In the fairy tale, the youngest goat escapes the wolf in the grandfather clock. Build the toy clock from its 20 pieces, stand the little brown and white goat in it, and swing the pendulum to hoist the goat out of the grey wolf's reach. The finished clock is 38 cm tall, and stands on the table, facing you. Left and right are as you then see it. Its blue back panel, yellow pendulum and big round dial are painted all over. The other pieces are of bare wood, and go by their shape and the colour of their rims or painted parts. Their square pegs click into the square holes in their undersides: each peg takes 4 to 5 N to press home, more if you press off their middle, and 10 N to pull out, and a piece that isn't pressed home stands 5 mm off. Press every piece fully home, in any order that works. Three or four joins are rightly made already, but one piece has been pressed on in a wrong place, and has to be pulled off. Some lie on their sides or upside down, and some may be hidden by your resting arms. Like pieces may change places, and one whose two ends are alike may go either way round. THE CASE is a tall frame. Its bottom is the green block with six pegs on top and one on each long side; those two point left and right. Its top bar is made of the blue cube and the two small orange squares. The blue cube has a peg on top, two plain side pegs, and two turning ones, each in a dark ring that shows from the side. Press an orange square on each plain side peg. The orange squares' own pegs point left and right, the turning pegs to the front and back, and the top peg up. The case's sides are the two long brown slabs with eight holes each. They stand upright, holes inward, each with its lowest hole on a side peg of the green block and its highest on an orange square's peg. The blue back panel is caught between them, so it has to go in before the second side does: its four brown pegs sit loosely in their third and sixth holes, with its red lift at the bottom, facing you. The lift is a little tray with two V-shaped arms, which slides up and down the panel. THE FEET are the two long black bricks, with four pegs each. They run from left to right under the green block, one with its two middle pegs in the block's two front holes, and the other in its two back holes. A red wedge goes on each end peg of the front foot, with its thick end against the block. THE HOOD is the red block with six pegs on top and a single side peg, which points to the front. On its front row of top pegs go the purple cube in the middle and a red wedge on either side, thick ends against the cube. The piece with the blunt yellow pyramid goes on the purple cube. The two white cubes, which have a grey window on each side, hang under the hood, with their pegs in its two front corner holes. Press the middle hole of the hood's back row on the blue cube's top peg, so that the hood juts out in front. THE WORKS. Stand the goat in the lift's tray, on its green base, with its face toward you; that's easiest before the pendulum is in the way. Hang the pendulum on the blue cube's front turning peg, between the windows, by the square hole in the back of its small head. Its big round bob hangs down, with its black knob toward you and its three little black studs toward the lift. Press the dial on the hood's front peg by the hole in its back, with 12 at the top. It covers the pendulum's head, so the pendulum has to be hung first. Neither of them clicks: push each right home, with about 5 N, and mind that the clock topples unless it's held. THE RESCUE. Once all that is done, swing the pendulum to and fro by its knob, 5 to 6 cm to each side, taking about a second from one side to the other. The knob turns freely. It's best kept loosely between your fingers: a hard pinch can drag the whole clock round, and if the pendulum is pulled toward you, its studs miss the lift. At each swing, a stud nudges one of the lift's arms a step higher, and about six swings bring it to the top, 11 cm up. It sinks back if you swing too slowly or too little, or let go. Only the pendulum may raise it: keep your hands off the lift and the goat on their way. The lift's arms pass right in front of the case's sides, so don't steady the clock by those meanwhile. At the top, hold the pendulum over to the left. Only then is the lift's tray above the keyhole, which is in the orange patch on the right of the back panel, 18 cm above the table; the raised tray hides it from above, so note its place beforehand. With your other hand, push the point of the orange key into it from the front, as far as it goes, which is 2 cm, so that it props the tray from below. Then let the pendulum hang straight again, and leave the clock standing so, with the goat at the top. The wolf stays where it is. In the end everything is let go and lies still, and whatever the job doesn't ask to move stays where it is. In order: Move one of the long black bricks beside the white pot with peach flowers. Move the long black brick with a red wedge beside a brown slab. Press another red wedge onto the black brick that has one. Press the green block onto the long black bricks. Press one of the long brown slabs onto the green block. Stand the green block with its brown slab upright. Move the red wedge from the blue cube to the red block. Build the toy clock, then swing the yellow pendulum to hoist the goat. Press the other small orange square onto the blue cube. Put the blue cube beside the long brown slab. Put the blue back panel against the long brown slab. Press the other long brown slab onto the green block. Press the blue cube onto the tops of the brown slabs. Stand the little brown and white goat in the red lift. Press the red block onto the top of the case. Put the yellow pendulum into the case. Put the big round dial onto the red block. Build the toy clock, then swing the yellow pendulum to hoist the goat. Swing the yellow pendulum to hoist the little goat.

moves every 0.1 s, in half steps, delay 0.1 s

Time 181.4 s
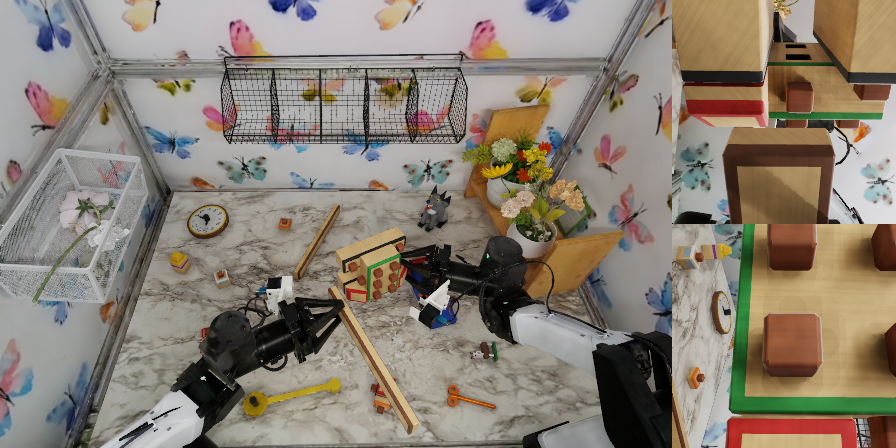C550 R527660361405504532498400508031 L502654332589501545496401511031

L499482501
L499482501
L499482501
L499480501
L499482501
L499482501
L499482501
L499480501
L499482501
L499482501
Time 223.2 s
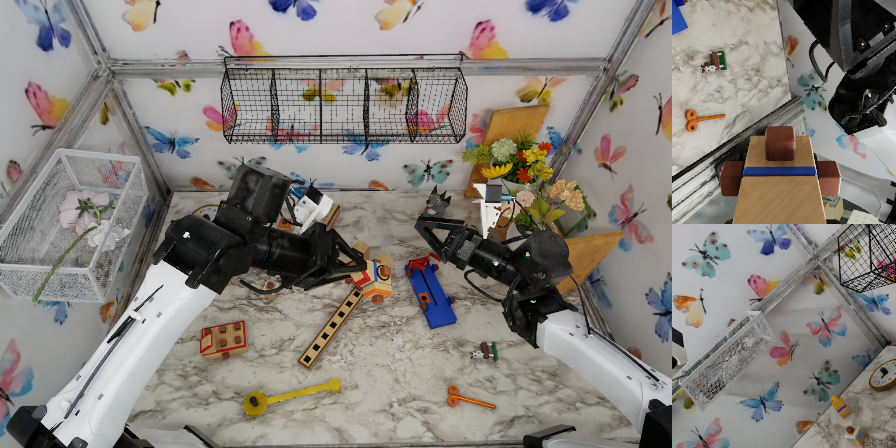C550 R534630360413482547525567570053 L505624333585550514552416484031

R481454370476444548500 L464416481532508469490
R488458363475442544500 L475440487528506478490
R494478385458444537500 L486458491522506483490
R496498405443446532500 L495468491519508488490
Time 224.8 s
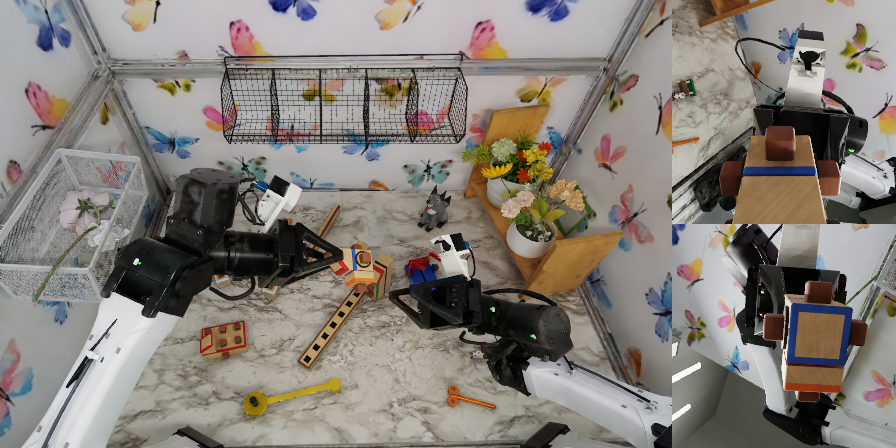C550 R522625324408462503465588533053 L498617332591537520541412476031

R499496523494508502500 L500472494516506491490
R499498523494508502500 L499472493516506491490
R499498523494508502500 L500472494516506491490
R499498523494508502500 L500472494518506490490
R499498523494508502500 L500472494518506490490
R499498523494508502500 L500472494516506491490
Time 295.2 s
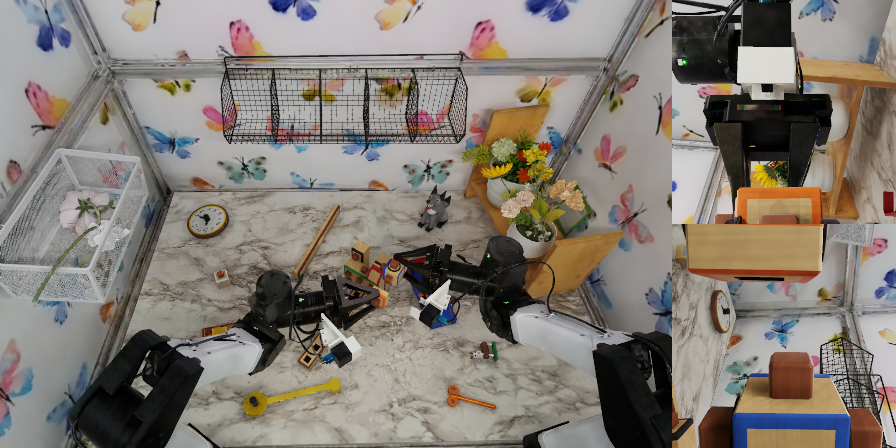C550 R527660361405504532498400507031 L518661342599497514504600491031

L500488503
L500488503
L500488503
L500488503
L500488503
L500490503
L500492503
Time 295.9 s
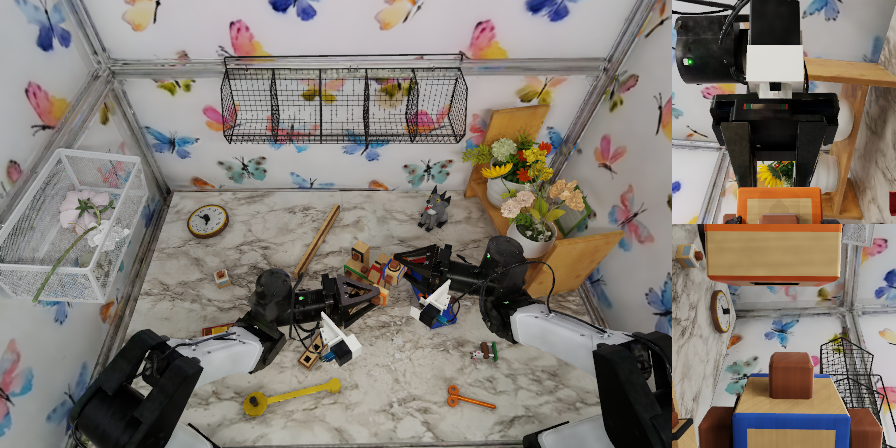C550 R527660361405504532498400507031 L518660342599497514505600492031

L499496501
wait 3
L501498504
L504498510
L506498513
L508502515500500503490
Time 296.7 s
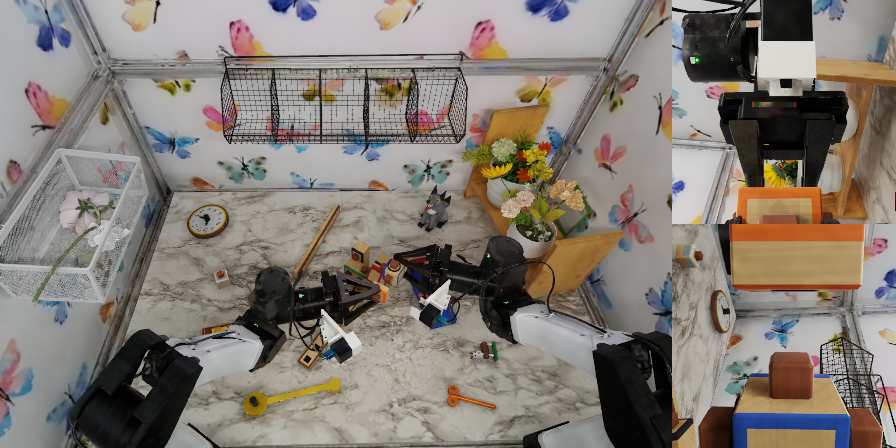C550 R527660361405504532498400507031 L518659343599496514505600493031

L508508515
L508510515
L509514516
L510516515
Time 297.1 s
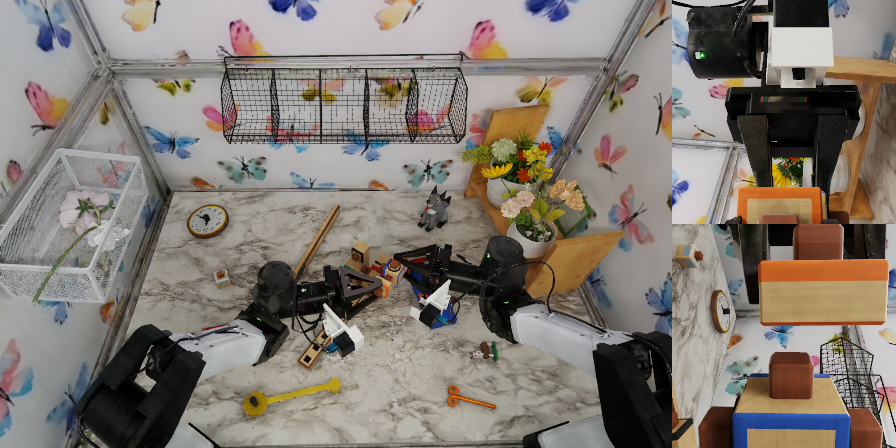C550 R527660361405504532498400507031 L520658345599495514506600493031

L506514510
L505512506
L503512503
L503512503
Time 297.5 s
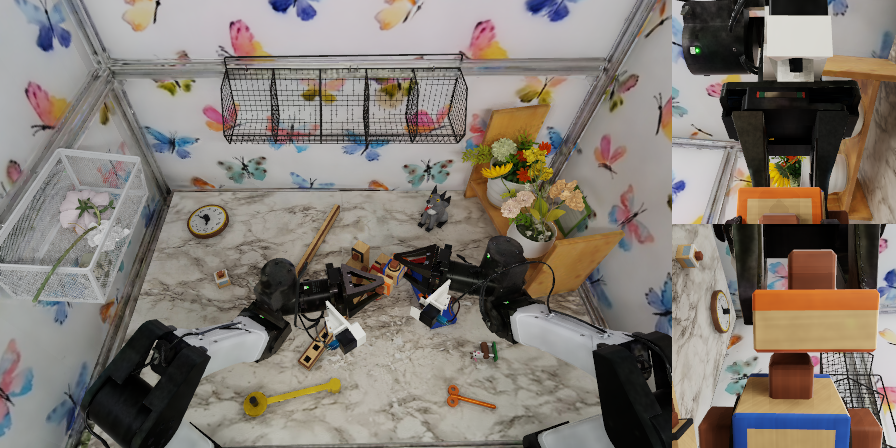C550 R527660361405504532498400507031 L520658346599496514505600493030

L503512503
L503512503
L503512503
L501512501
L501508501
L500504500
hold
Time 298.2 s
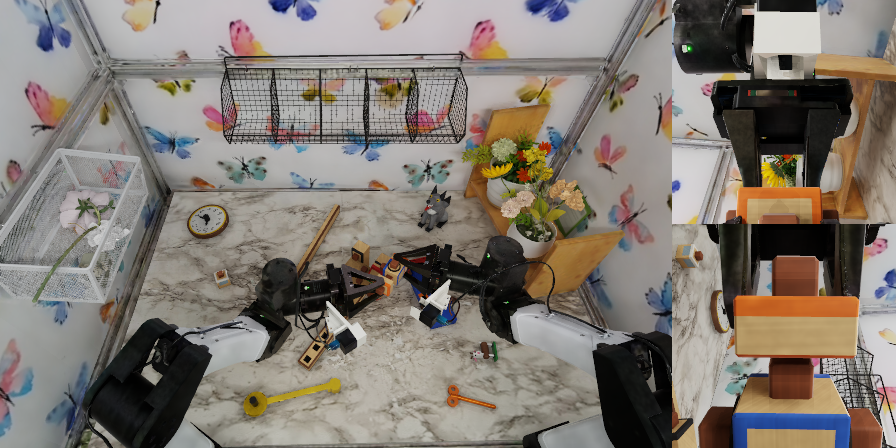C550 R527660361405504532498400507031 L520659347599497514504600492030

hold
L501502501
hold
L503502503
L503502503
L504500504
L503500503
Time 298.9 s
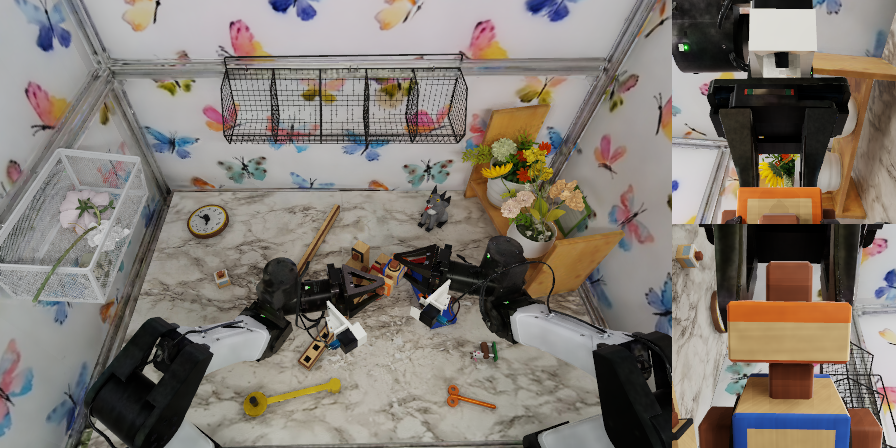C550 R527660361405504532498400507031 L521660347599497514504600492030

L504498504
L504500504
L505500503
L507500505
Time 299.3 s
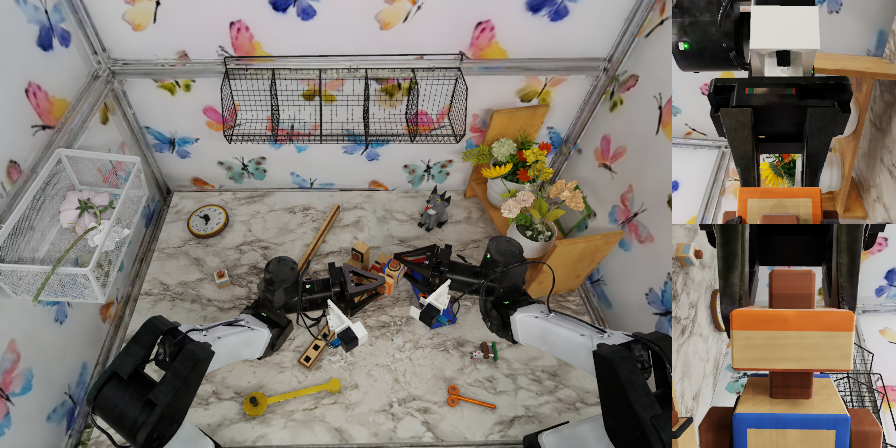C550 R527660361405504532498400507031 L521659348599497514504600492030

L505500503
L505500503
L504502502
hold
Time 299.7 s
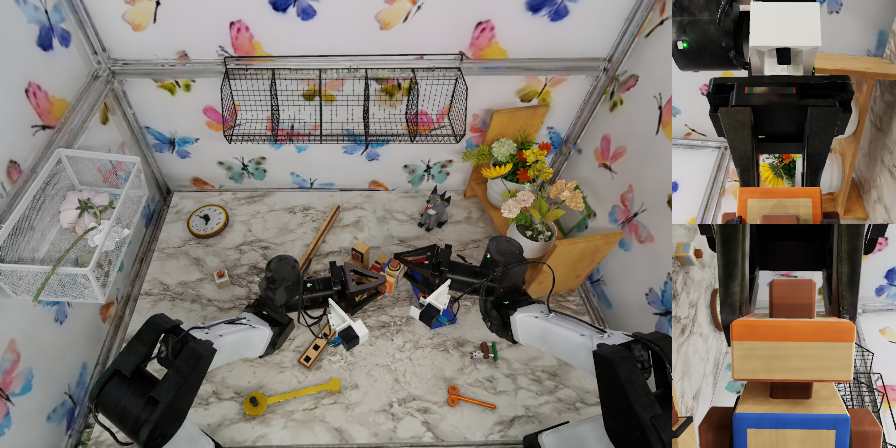C550 R528660361405504532498400507031 L522659348599497513504600492030

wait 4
R491500484499492501490 L502502517500496500490
R482500468499482501490 L502502536500490500490
R476500452499474501490 L500502545499484499490
R464498433499464501490 L493502552497478500490
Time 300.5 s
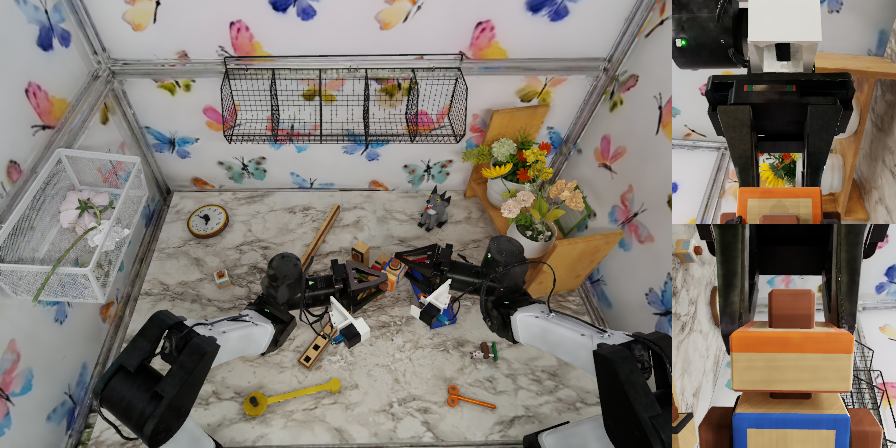C550 R528660362406504533498400507031 L523659349599497513504600492030

R455498414497452503490 L488502559497470500490
R449498395497444503490 L485502570496464498490
R451498397497444503490 L483502568496464498490
R451498397497444503490 L483502568496466498490
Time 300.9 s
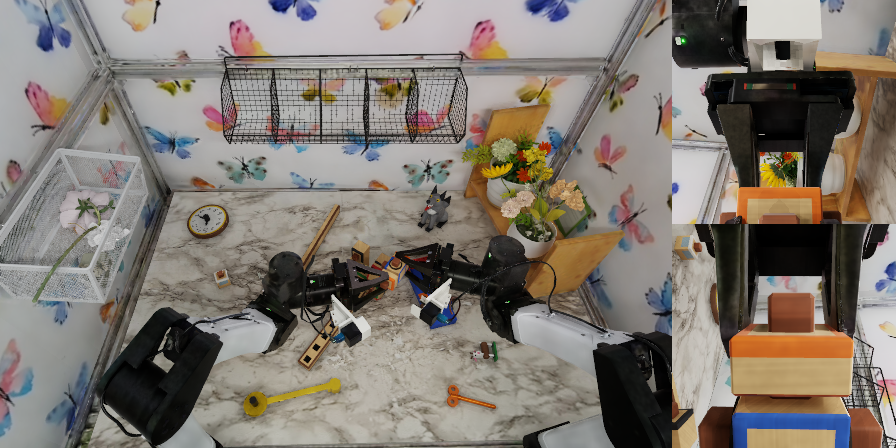C550 R528660362406504534498400507031 L523660350599497513504600493030

R451498397497444503490 L483502568494466500490
R451498397497444503490 L483502568494466500490
R459498418497456503490 L487502552496474501490
R467500436499464501490 L492502539497480500490
R472500447499472501490 L494502529497484500490
R476500455499476501490 L496502525497488500490
R478500463499480501490 L496502520497490500490
R483500469499484501490 L498502515497494500490
R486500475499486501490 L498502510
R487500479500490500490 L500502506499498501490
R490500485500492500490 L500502503
R494500490500496500490 L500502500499502501490
R496502496500498500490 L500502494
R496502496 L500502494
R496502496 L500502494
R496500496 L500502494
R496500496 L499502496
R496502496
R496502496
R496502496 L499502496
R496502496 L500502494
R496500496 L500502497
R496500496
R496500496
R496500496
R496500496
R496500496
R485500474499486501490 L499502520497494500490
R473500452499474501490 L495502542497486500490
R462498427499460501490 L492502558497478500490
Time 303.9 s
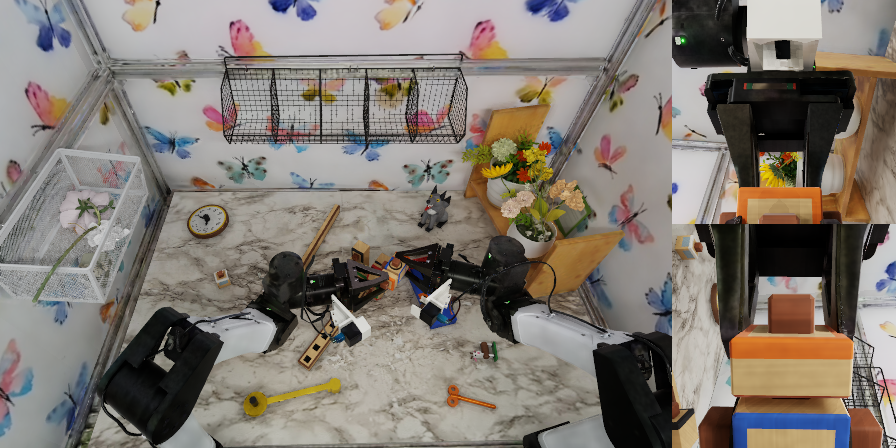C550 R528660362406504534498400507031 L523660350599497513504600492030

R452498401497446503490 L489502574496468498490
R446498382497436503490 L482502591496458498490
R441496365496426504490 L477504609496448498490
R443496366496428504490 L477504606496448498490
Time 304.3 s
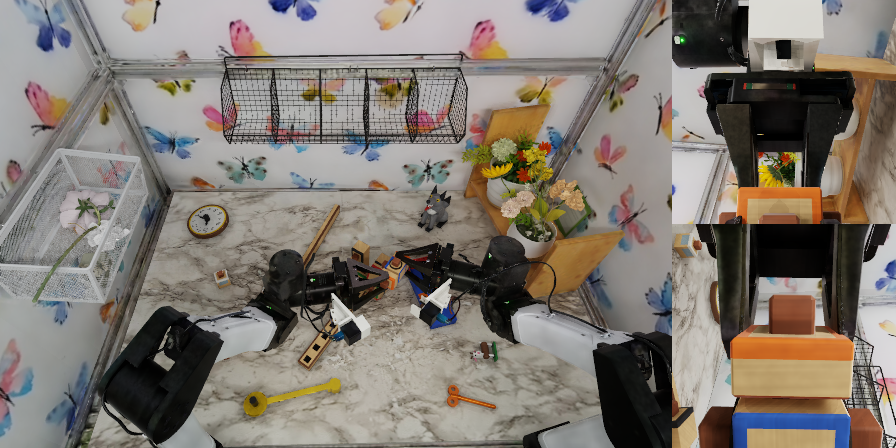C550 R529660362406504534498400507031 L523660350599497512504600492030

R443498366496428504490 L477504606497448497490
R444498368496428504490 L475504605497448497490
R443498366496428504490 L475504605497450497490
R456498403497446503490 L484502573499466499490
R470500439497466503490 L496502541499482499490
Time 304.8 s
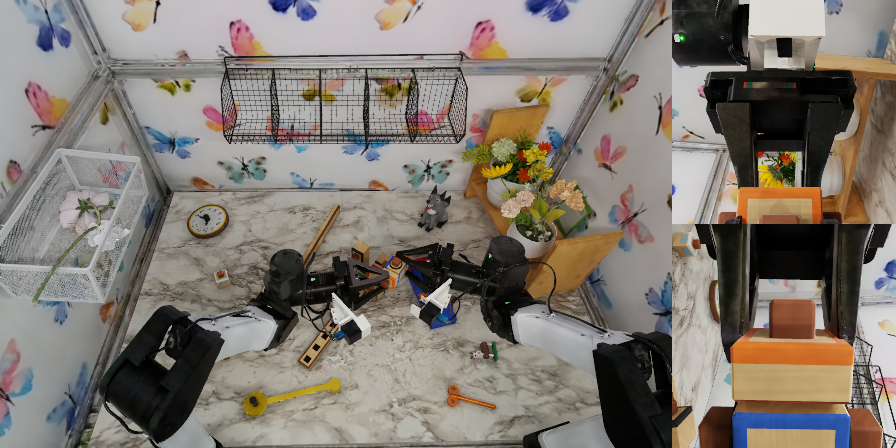C550 R529660363406504535498400506031 L523660351599497512504600492030

R486500469497484500490 L499502517500494500490
R501502501497500500490 L503502495501506499490
L503502497
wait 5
R499502496
R499500496
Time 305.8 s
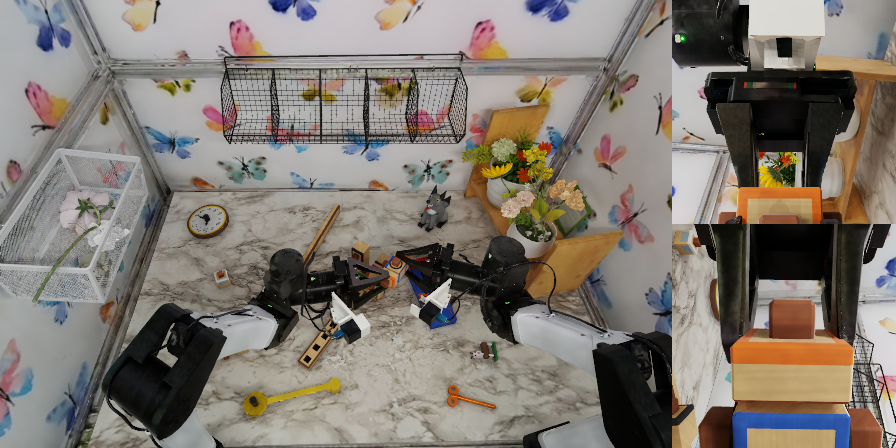C550 R529660363406504535498400507031 L523660351599497511504600492030

R499500496
R499498496
R499498496
R499500496
R499498496
R481498463499480501490 L496500525500490500490
R463498434499464501490 L493502552499480499490
R451498399497446503490 L489502574496466498490
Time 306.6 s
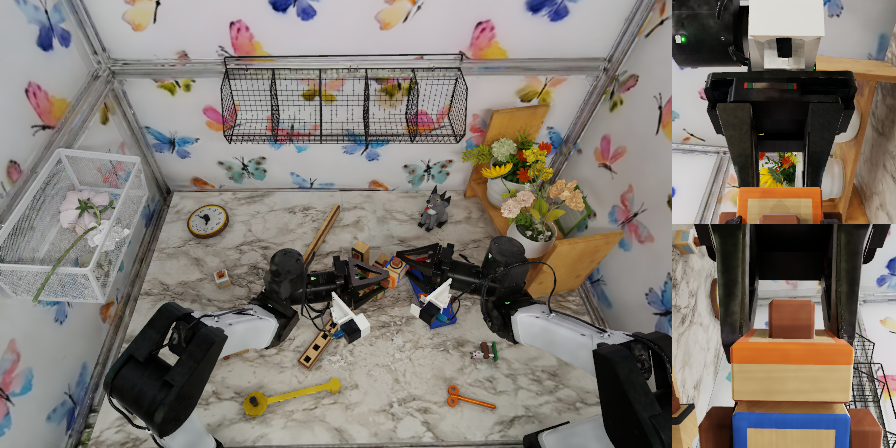C550 R529660363407504536498400507031 L523660351599497510504600492030

R438496365497426505490 L482502597496452498490
R439496362496424504490 L473502615493440498490
R440496363496424504490 L465504635493428498490
R440496363496424504490 L465504635493428498490
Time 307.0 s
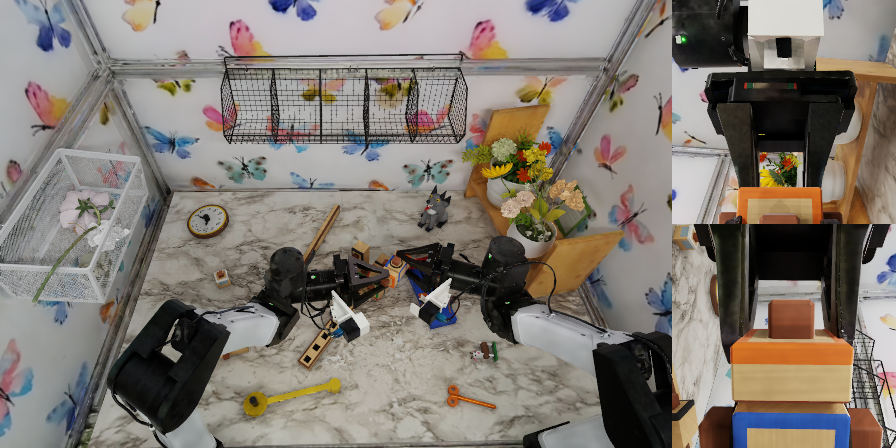C550 R529660363407504537498400507031 L523660352599496509505600492030

R439496362496424504490 L465504633493430498490
R437496360496424504490 L464504631492430500490
R437496360496424504490 L464504628492430500490
R446496382496434504490 L476502588493452498490
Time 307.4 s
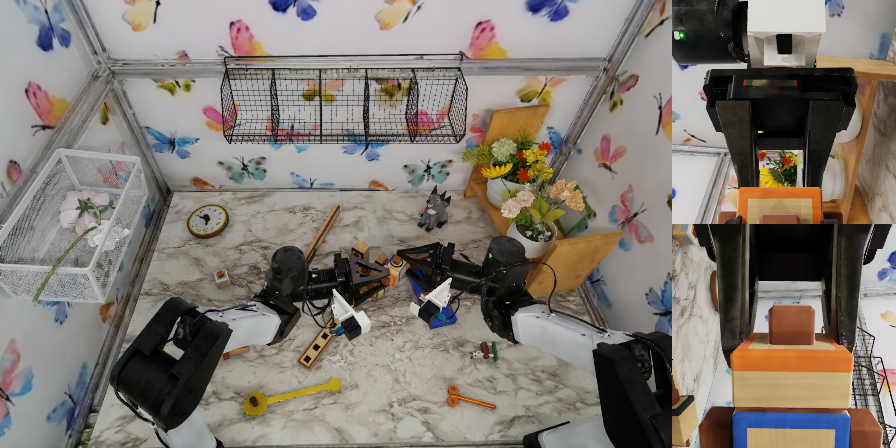C550 R529660364407504538498400506031 L524660353599496510505600492030

R455496404496446504490 L489500548496472498490
R476498449497472503490 L495500515497488500490
R499500496499498501490 L501500483499506501490
R498500494 L501500486
R495500491 L499500487
R495500491 L498500491
R496500490 L498500491
R496500490 L496500493
R495500491 L496500493
R495500491 L496500493
R495500491 L498500491
R495500491 L496500493
R495500491 L496500493
R498500491 L498500494
R496500493 L499500493
R496500493 L498500494
R496498493 L496498493500500500520
R496498493 L495498491500500500520
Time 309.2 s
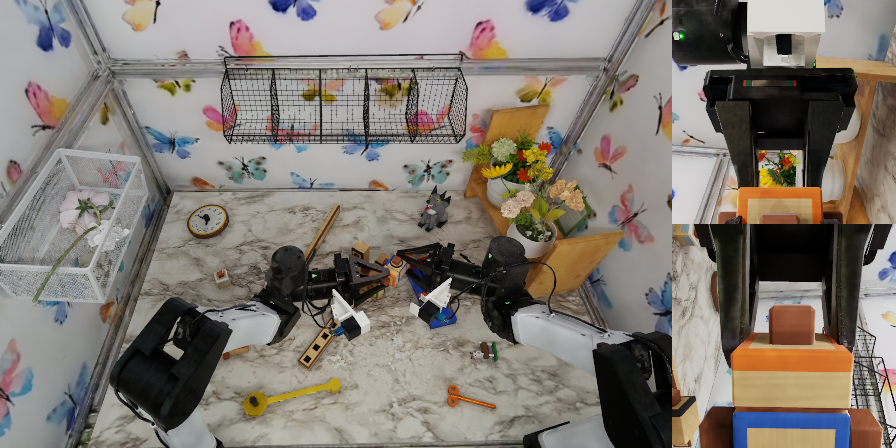C550 R529661364407505537498400507031 L524660352600496509504600492032

R498498494 L496496493500500500515
R511500509 L495496494
R515500516501510499490 L495494497
R514500519501512499490 L494494500
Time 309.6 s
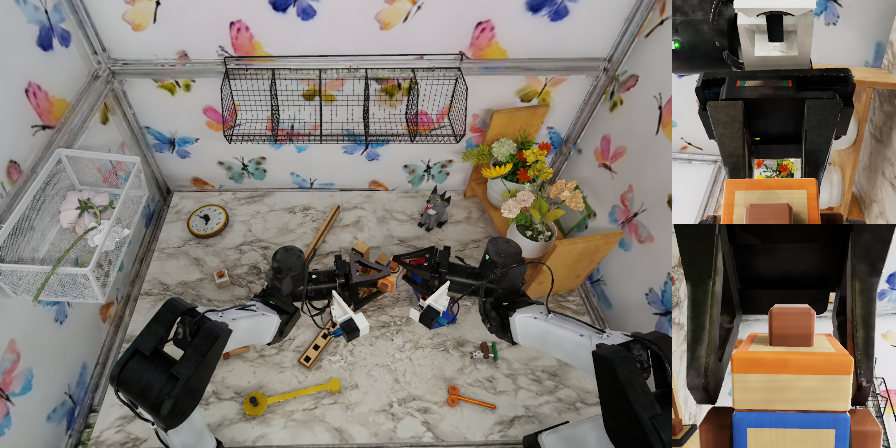C550 R527660360405504531498400508031 L524661351600497507504600492049

R514500519501512499490 L469496501499494499500
R514500519501512499490 L445496501499494499500
R514500519501512499490 L428496497499494499500
R516500521501512499490 L421492498501494499500
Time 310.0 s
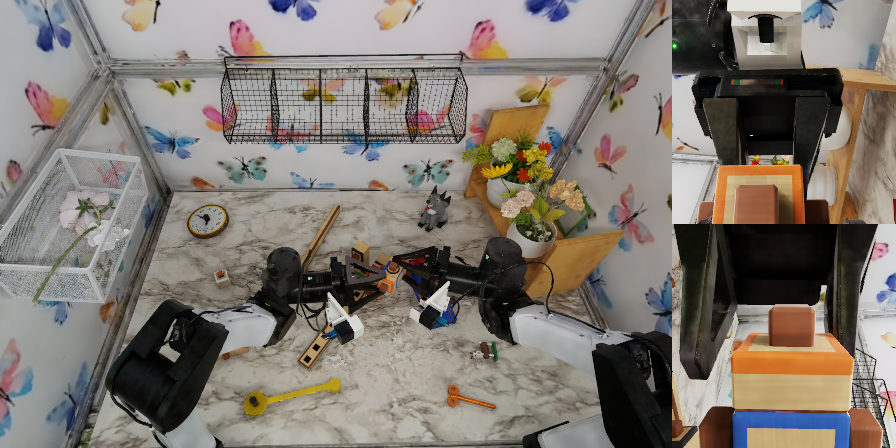C550 R527660360405504530498400508031 L520662351600498507503600491049

R516500521503512497490 L448492496483490499500
R516500521503512497490 L475496496466486501500
R516500521503514497490 L486500491439476504500
R516500521504514499490 L485506489419466505500
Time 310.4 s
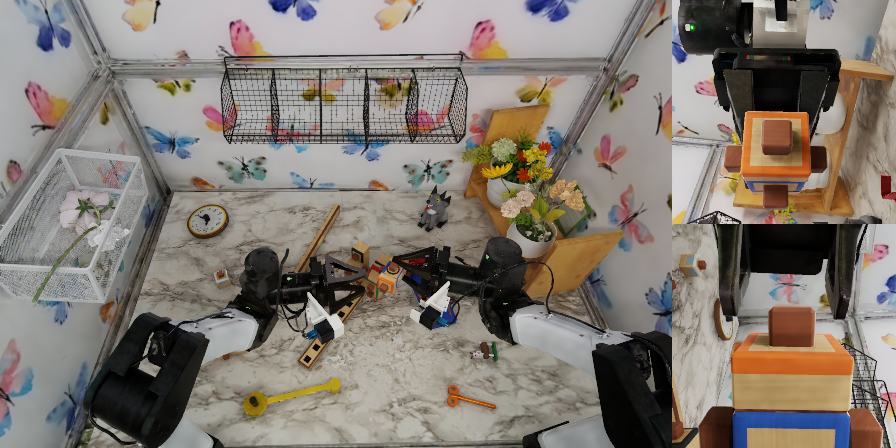C550 R527661360405504530498400508031 L512661350599499510503599485049

R517500522504514499490 L478516485407458507500
R517500522504514499490 L473528484403454509500
R517498522504514499490 L465540485402450507500
R517498522504514499490 L461546484403448506500
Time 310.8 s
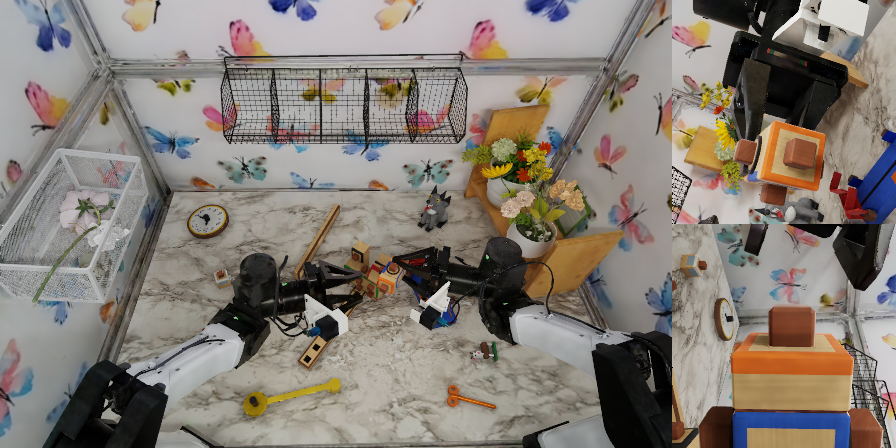C550 R527661360405504530498400508031 L510658345597507523505587452049

R517498522504514499490 L461544484408448505500
R516498524504514499490 L460538485413446502500
R517498522504514499490 L461532489418444501500
R514498522504514499490 L461524492419442500500
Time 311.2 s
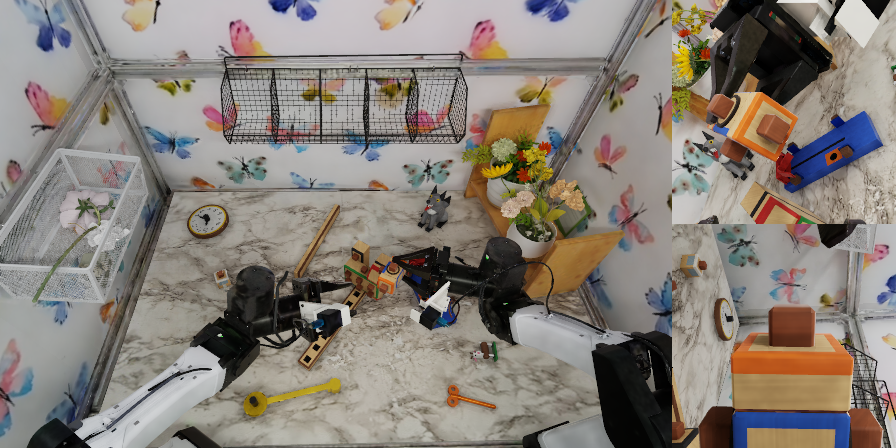C550 R527661360405504530498400509031 L506660341591520537517562424049

R513498521504512499490 L460518498424440498500
R513498521504512499490 L460510501429436496500
R516498521504514499490 L466500495435438491500
R514498522504514499490 L471492488440442487500
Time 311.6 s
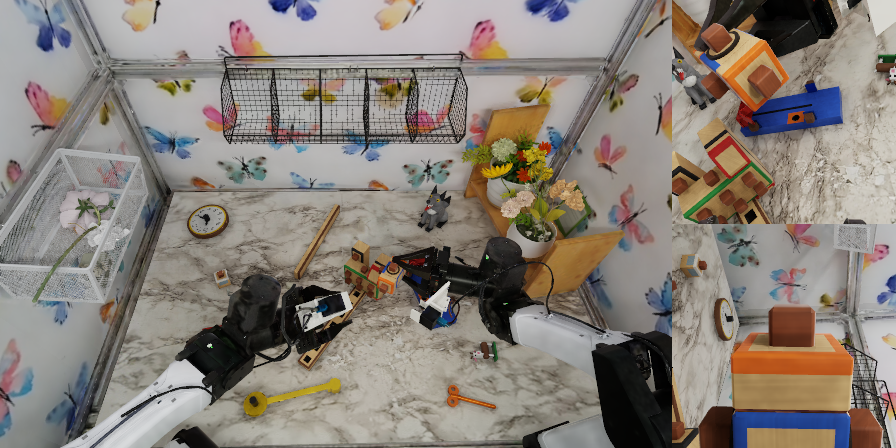C550 R527661360405504530498400509031 L503662337581536547536533413049

R514498522504514499490 L476482492450448483500
R516498521504512499490 L481474493459454481500
R516498521504512499490 L486472496470464481500
R514498519504512499490 L492468497477472480500
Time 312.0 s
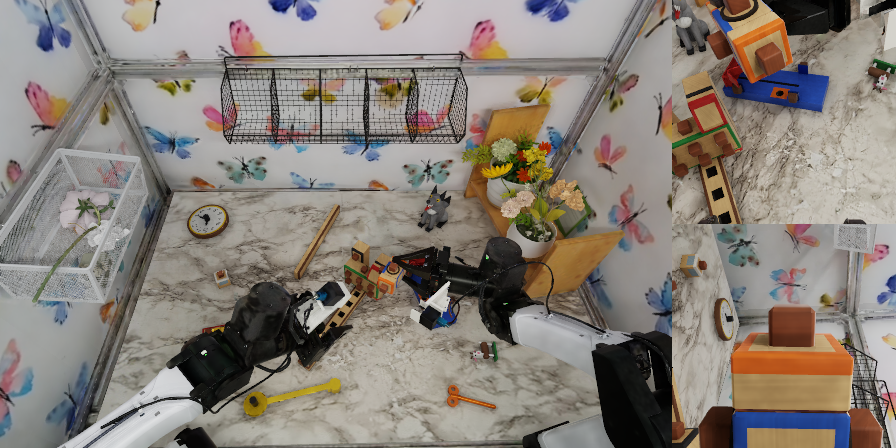C550 R527661360405504530498400509031 L501661333574544551553509416049

R513498521504512499490 L493470504488480484500
R513498521504512499490 L494474508495484488500
R513498521504512499490 L492476509500488492500
R513498521504512499490 L494474511505490493500
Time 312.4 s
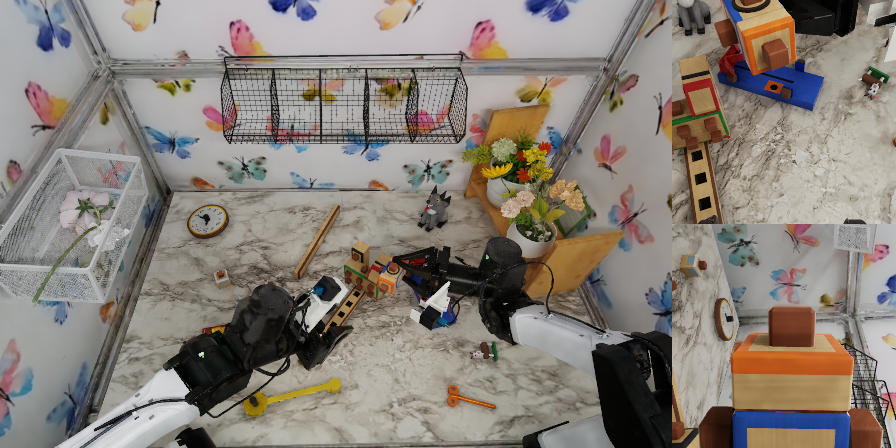C550 R527661360405504530498400509031 L501660331572546551558499419049

R513498521504512499490 L502488514489490499505
R513498518504512499490 L512504519473488505505
R510498515504510499490 L523502535456484507500
R506498510503506500490 L533506546443482508500
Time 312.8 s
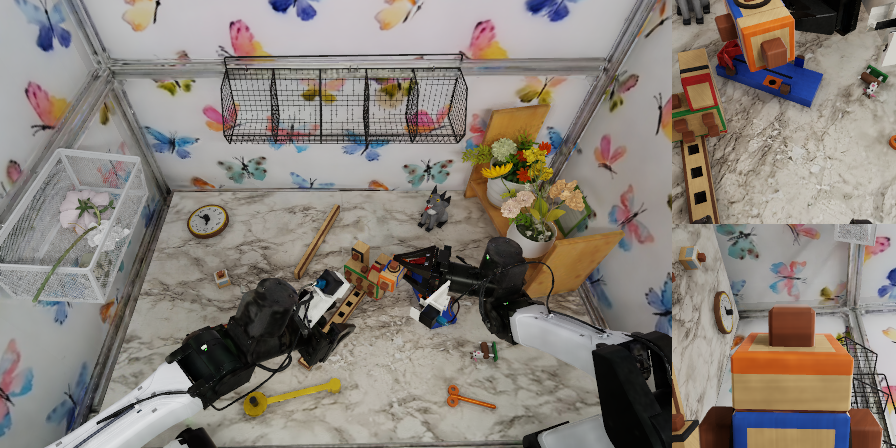C550 R527661361405504532498400508031 L503660333571551549560493420053

R504498504 L538498557452480503500
R504498504 L539490565465480497500
R504500504 L532502542478486496500
R503500503 L523520525486490499500
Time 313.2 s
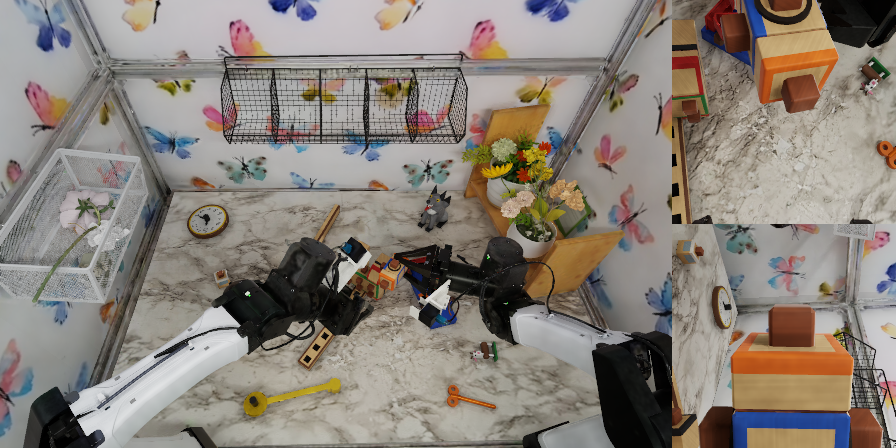C550 R528660362406504533498400508031 L511662342565565539566478428053

R503500503 L509520510492492500500
R503500503 L502506509499494499500
R503502503 L500498508501494499500
R503500503 L500498508503494497500
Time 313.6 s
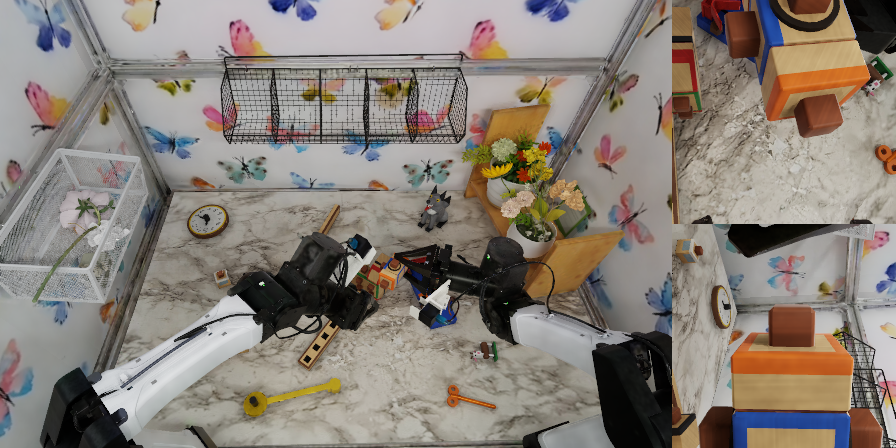C550 R528660362406504533498400508031 L512665343564568536567474431053

R503500503 L497492503503494497500
R503502503 L493484495503494497500
R499516499493510504490 L492486497503494497500
R495530497484516509490 L493486498504494499500
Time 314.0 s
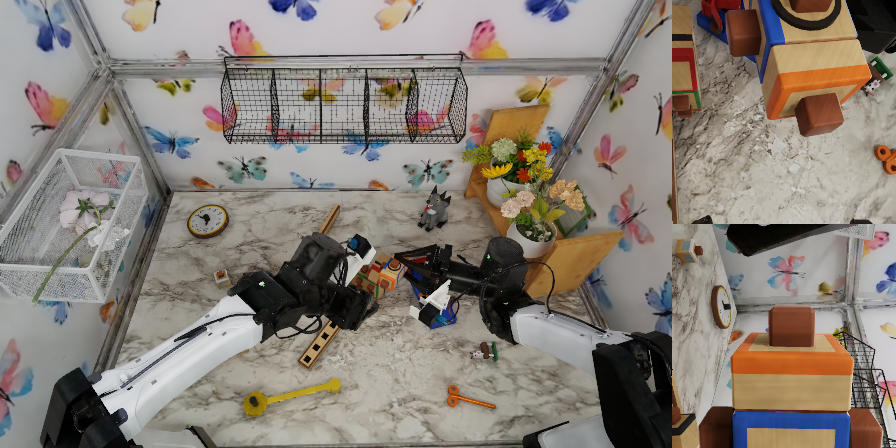C550 R528661362406504534499400508031 L512665343564568536568473431053

R495544494469524517490 L494486500504494499500
R490544495462528523490 L496488501504496499500
R497538497456534531490 L496486504506494498500
R503530500454538536490 L497486505506494498500
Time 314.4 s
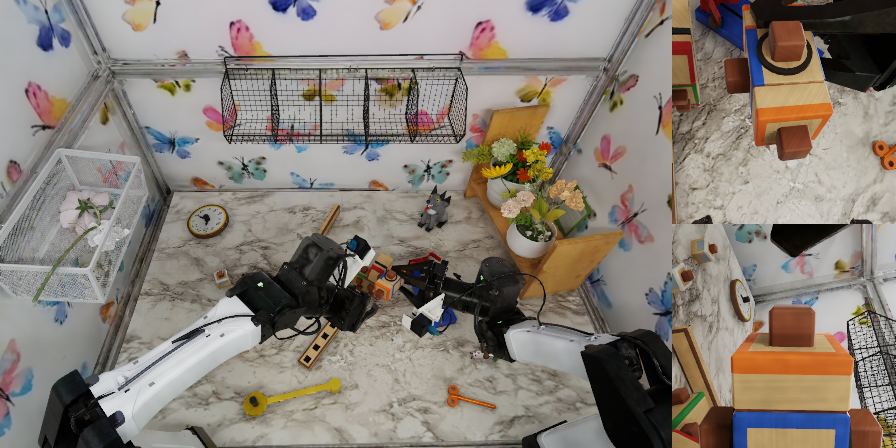C550 R527669359409505542505403524031 L512665342563569536568473431053

R506530492450534537490 L497484505506494498500
R505532485445530538490 L497484505506494498500
R505534479448522535490 L497484505506494498500
R503534476451518533490 L497484505506494498500
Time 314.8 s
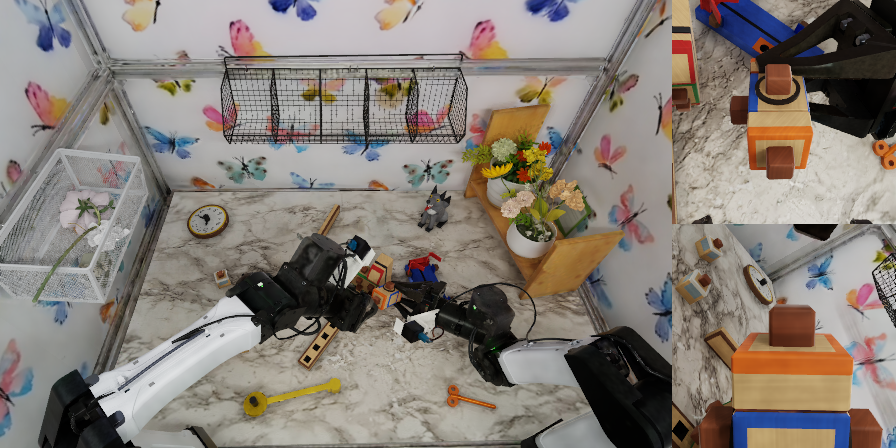C550 R527678356415507553522415547031 L512665342563569536568473432053

R502524482463512525490 L497484505507494496500
R499514484472508520490 L497484505506496498500
R499500493484506515490 L497488505506496498500
R497494497491504511490 L498492507
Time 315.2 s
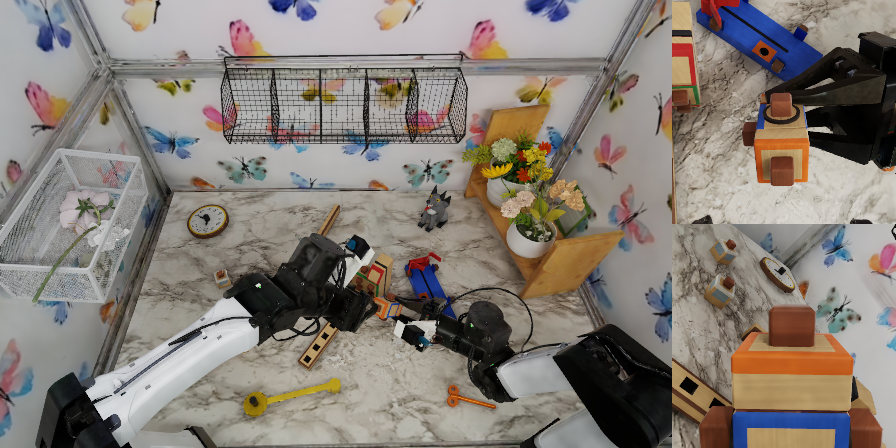C550 R527684352418510556533429562031 L512664342564568536568473432053

R497494500495502507490 L498494507
R499492501 L500494506
R500486508 L500494506
R502478517 L500494506
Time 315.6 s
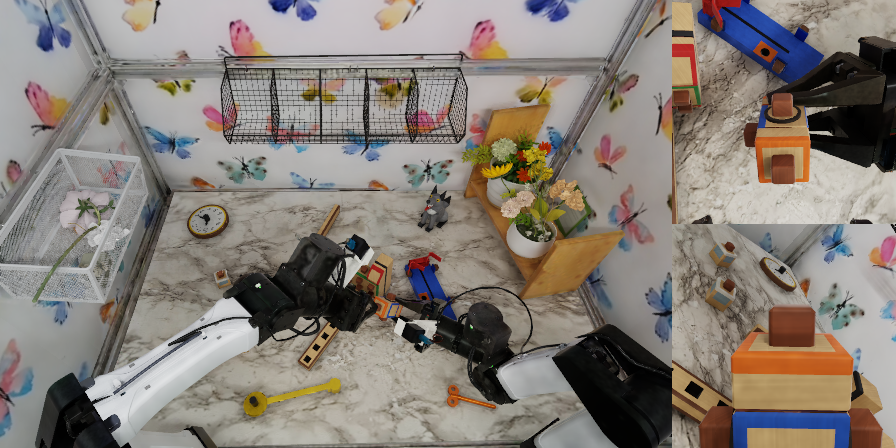C550 R527684352418510556535432564031 L512664342563568537568473432053

R502478517 L500494506
R499478514 L500494506
R497480505 L500494506
R496482501 L501494504
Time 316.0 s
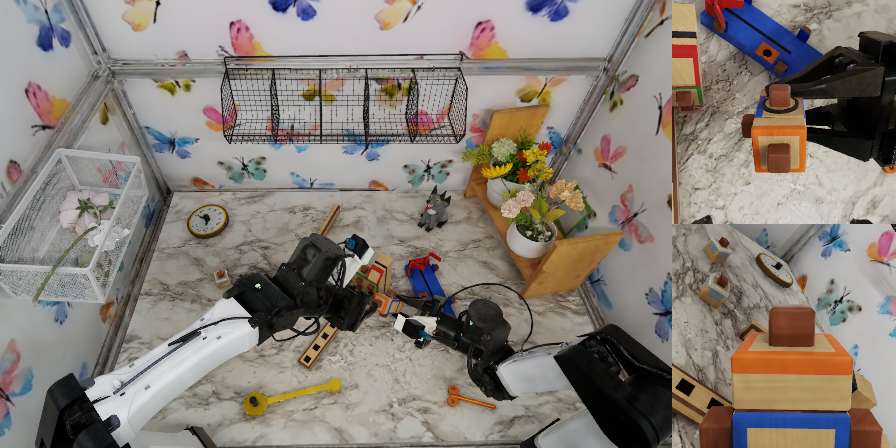C550 R527684354419511557536432564031 L511663342563568538569474432053

R496480501 L501496501
R496478501504498504490
R496478501504498504490
R494478502
R496478504
R497478503
R497480503
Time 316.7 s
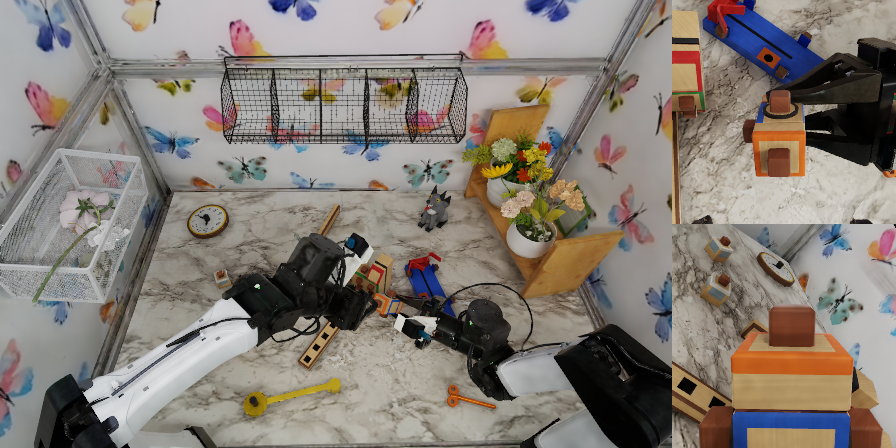C550 R527684354419511557536432564031 L512663342563567539569474432053

R494478502505498503490
R496480501
R497480503
R497480503 L506516500499502499500
R497480503 L513528502496502498500
R496480501 L520540504495502497500
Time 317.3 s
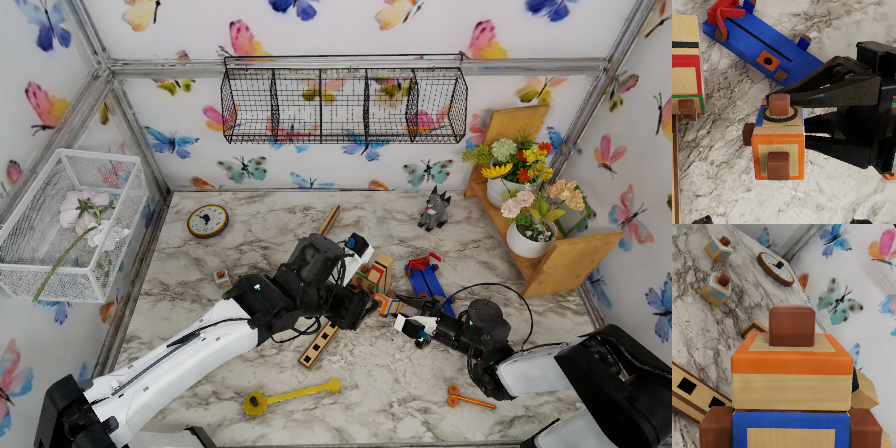C550 R527684354419511557536432564031 L512663343564566539569474432053

R496478504 L526546509493502495500
R494480502 L533552513493502495500
R497478503 L536554513490502495500
R497480503 L537548518493502495500
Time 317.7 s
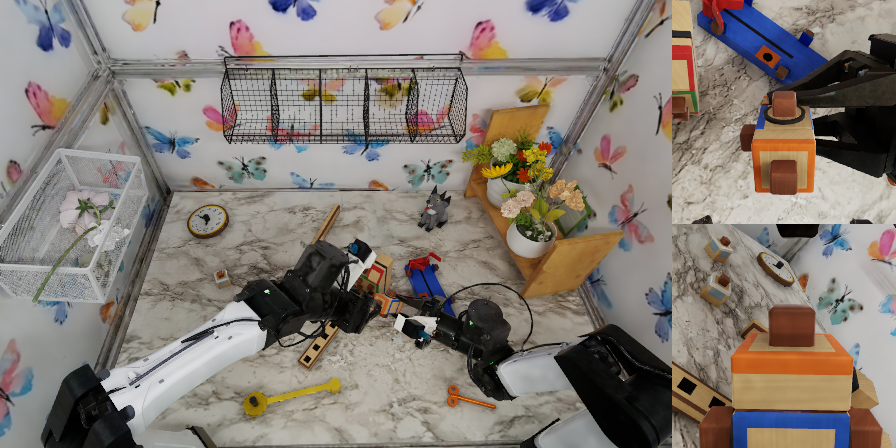C550 R527684354419511557536432564031 L514669344564567538569472433053

R497478503 L537544521496502496500
R494480502 L534538520
R496480504 L532534517
R497480503 L526526514
